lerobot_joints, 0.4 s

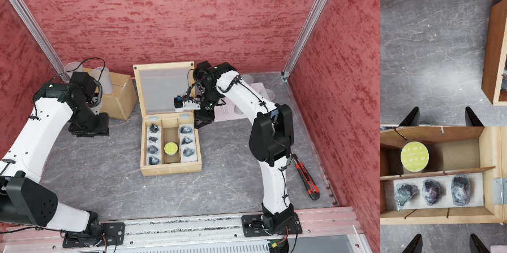R joints 25 121 114 -78 -20 -61, 362 -68 136, -8 35 -93, 99 -3 -10, 48. L joints -8 87 87 -81 -1 -9, 286 269 197, 15 1 -99, 2 -100 -1, 47. Camera -114 -22 821, 55 -2 -83, -5 -100 -1
{"right_j1.pos": 25.4, "right_j2.pos": 121.2, "right_j3.pos": 113.9, "right_j4.pos": -77.5, "right_j5.pos": -20.5, "right_j6.pos": -60.9, "right_grip.pos": 50, "left_j1.pos": -7.9, "left_j2.pos": 87.0, "left_j3.pos": 86.6, "left_j4.pos": -80.8, "left_j5.pos": -1.3, "left_j6.pos": -9.2, "left_grip.pos": 49}

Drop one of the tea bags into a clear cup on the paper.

{"right_j1.pos": 30.8, "right_j2.pos": 120.0, "right_j3.pos": 111.6, "right_j4.pos": -77.9, "right_j5.pos": -8.6, "right_j6.pos": -58.2, "right_grip.pos": 50, "left_j1.pos": -7.9, "left_j2.pos": 87.0, "left_j3.pos": 86.6, "left_j4.pos": -80.8, "left_j5.pos": -1.3, "left_j6.pos": -9.2, "left_grip.pos": 50}
